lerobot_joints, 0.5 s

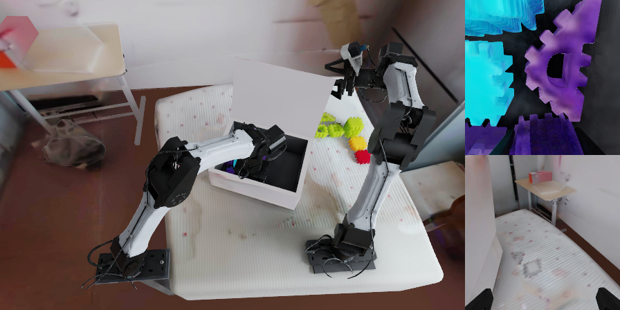R joints -21 124 116 -63 -74 -69, 487 -318 250, 42 87 -26, 90 -44 -1, 94. L joints -57 130 106 -62 -4 -34, 256 -65 30, 9 -1 -100, -39 -92 -2, 52. Camera -172 22 865, 53 -3 -85, -7 -100 -1
{"right_j1.pos": -20.7, "right_j2.pos": 123.6, "right_j3.pos": 115.9, "right_j4.pos": -62.7, "right_j5.pos": -74.0, "right_j6.pos": -69.2, "right_grip.pos": 99, "left_j1.pos": -57.3, "left_j2.pos": 130.5, "left_j3.pos": 105.8, "left_j4.pos": -62.1, "left_j5.pos": -3.8, "left_j6.pos": -34.4, "left_grip.pos": 55}

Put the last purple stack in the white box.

{"right_j1.pos": -20.7, "right_j2.pos": 123.6, "right_j3.pos": 115.9, "right_j4.pos": -62.7, "right_j5.pos": -74.0, "right_j6.pos": -69.2, "right_grip.pos": 100, "left_j1.pos": -54.5, "left_j2.pos": 126.8, "left_j3.pos": 100.4, "left_j4.pos": -60.5, "left_j5.pos": -2.7, "left_j6.pos": -31.2, "left_grip.pos": 41}
